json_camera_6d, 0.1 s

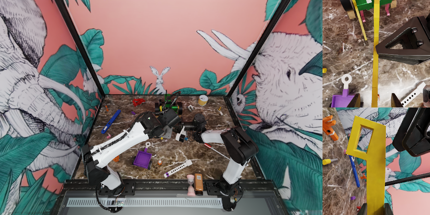R 38 110 790, -100 -3 -4, 4 -82 -57, 18. L 11 124 712, 12 18 98, 97 17 -15, 35. Camera 880, 2 -63 -77
{"right": {"position": [0.038, 0.110, 0.790], "rotation": [0.017, 0.574, -0.819, 0.043, -0.818, -0.573], "gripper": 0.018}, "left": {"position": [0.011, 0.124, 0.712], "rotation": [0.192, -0.969, 0.158, 0.974, 0.168, -0.152], "gripper": 0.035}}

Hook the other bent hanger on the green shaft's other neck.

{"right": {"position": [0.035, 0.107, 0.783], "rotation": [0.028, 0.589, -0.808, 0.050, -0.808, -0.587], "gripper": 0.000}, "left": {"position": [0.010, 0.124, 0.712], "rotation": [0.192, -0.969, 0.158, 0.974, 0.168, -0.152], "gripper": 0.035}}
